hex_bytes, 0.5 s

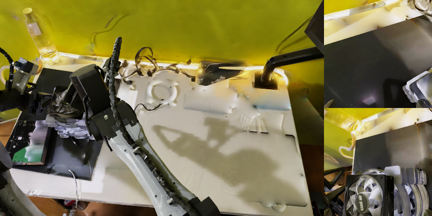R -198 582 396, -44 60 67, 77 63 -5, 88. L -369 667 465, 44 62 65, 84 -3 -54, 79. Camera 754, 0 85 52, 100 0 0

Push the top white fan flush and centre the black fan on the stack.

7FC7FE7FF8008048000EB7FB8058017F78087FA23D
